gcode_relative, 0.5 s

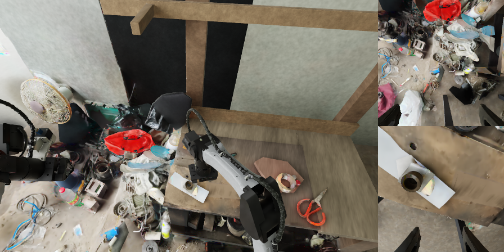R 330 -118 116, -1 -3 -100, 17 -98 3, 52. L 277 354 310, 48 0 -88, -1 -100 0, 93. Camera -41 -60 874, 66 -1 -75, -1 -100 0

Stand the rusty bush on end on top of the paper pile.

T1 G91 G1 X0.3 Y-0.3 Z0.4 A0.0 B0.0 C0.0 S51.8
